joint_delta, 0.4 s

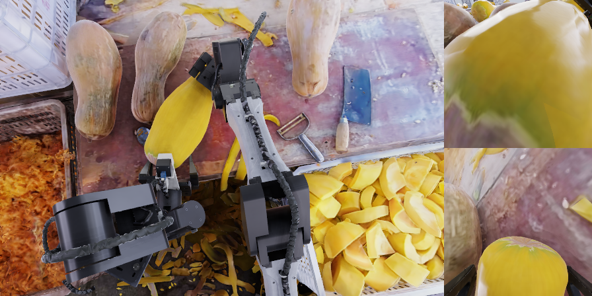R joints 36 145 120 -26 -10 48, 496 177 371, 40 50 -76, -2 -83 -56, 93. L joints -46 111 6 62 -68 -39, 257 176 350, 86 44 -26, 45 -89 -3, 93. Camera 154 -5 1078, 24 10 -96, 42 -91 1

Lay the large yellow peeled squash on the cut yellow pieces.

R500503501500501500500 L501508500520507500500
